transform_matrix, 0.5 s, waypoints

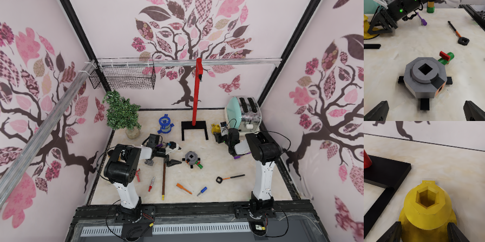R 489 -210 28, 86 28 -43, 30 -95 -2, 53. L 291 76 75, 0 -93 -37, -100 0 -1, 87. Camera -127 63 894, 65 -1 -76, -3 -100 -1
right matrix: 0.412 0.298 0.861 0.489 0.111 -0.954 0.277 -0.210 0.904 -0.018 -0.426 0.028; gripper: 0.053
left matrix: -0.009 -1.000 0.004 0.291 -0.374 -0.001 -0.927 0.076 0.927 -0.010 -0.374 0.075; gripper: 0.087

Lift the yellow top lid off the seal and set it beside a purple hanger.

right matrix: 0.371 0.300 0.879 0.463 0.108 -0.954 0.281 -0.219 0.922 -0.009 -0.386 0.073; gripper: 0.045
left matrix: -0.008 -1.000 0.004 0.291 -0.374 -0.001 -0.927 0.076 0.927 -0.009 -0.374 0.075; gripper: 0.088
